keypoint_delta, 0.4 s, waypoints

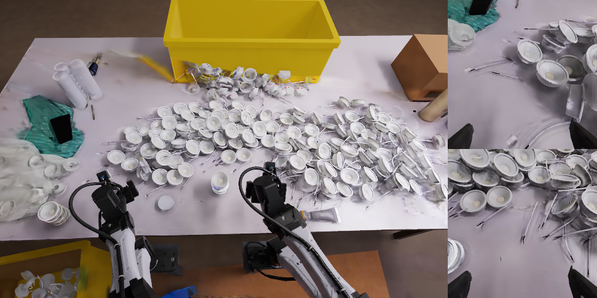R 155 801 333, 4 66 75, 100 0 -5, 91. L -393 833 329, -40 53 75, 88 0 47, 91. Camera 950, 1 86 51, 100 -1 0

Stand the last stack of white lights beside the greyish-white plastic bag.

R562458530482511481491512499 L593496508567488498537489555
